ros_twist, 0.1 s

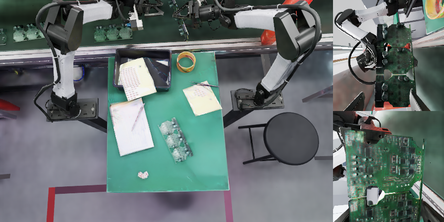R 319 -69 145, 9 95 -31, 24 -32 -92, 82. L 355 5 166, -36 -93 -4, 15 -1 -99, 57. Camera -237 4 889, 23 0 -97, -6 -100 -1

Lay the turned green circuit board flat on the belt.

right_twist: {linear: {x: 0.000, y: 0.000, z: 0.000}, angular: {x: 0.00, y: 0.00, z: 0.00}}
right_gripper: {position: 0.071}
left_twist: {linear: {x: -0.007, y: 0.005, z: -0.007}, angular: {x: 0.01, y: 0.05, z: 0.00}}
left_gripper: {position: 0.058}
